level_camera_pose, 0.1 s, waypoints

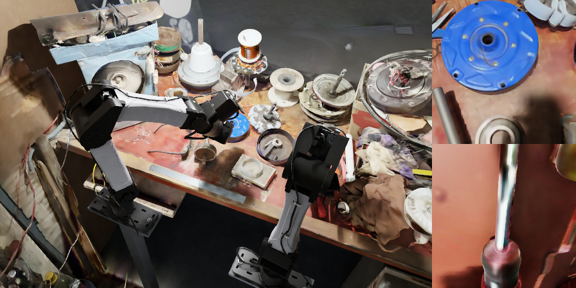R 318 981 595, 19 96 -19, 98 -20 -5, 22. L 21 877 790, 27 77 57, 87 6 -49, 27. Camera 999, 0 77 64, 100 0 0
R580745399519596481598480495022 L505719448527577557587506451027

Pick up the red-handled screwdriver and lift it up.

R579745399519596481598480496000 L516719446534579552580504441000
